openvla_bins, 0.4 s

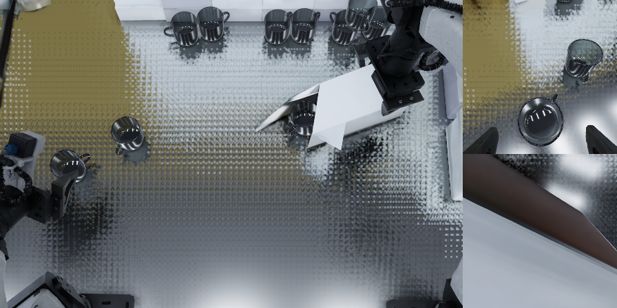R 265 -117 870, -5 37 93, 33 88 -34, 86. L -307 24 817, 32 -51 80, 92 36 -13, 78. Camera 852, -4 -34 -94

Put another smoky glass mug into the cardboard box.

128 128 128 128 128 128 220 119 131 128 128 127 122 213
